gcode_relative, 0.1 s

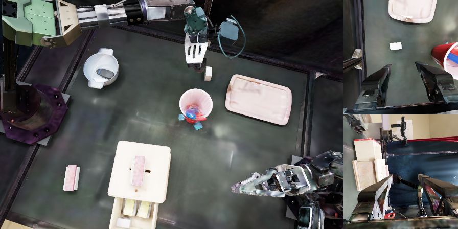R -73 -185 225, -50 87 -1, 0 1 100, 58. L 284 -26 118, 3 -30 -95, -99 -14 1, 52. Camera -116 -45 723, 32 9 -94, 27 -96 0

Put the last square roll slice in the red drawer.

T1 G91 G1 X0.0 Y0.0 Z0.0 A0.0 B0.0 C0.0 S57.7
T2 G91 G1 X-0.4 Y-2.3 Z-6.2 A-0.1 B-0.1 C-0.2 S52.5
